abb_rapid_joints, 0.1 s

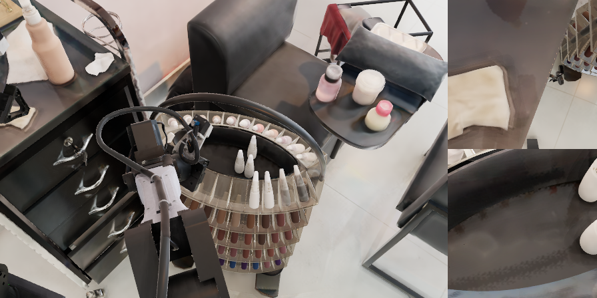R joints 38 107 69 -20 37 42, 405 -38 781, 70 -21 -68, -26 -97 3, 24. L joints 13 78 99 -85 5 11, 278 280 996, 45 1 -89, 2 -100 0, 92. Camera 6 -242 1522, 51 19 -84, 35 -94 0
T_ROB_R: MoveAbsJ [38.3,107.2,68.6,-20.3,37.3,42.2], vmax, fine, tool0;
T_ROB_R: g_MoveTo 23.9;
T_ROB_L: MoveAbsJ [12.9,78.4,98.9,-84.5,5.5,10.9], vmax, fine, tool0;
T_ROB_L: g_MoveTo 91.8;

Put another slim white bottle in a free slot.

T_ROB_R: MoveAbsJ [36.3,99.8,58.8,-10.6,40.9,35.6], vmax, fine, tool0;
T_ROB_R: g_MoveTo 20.8;
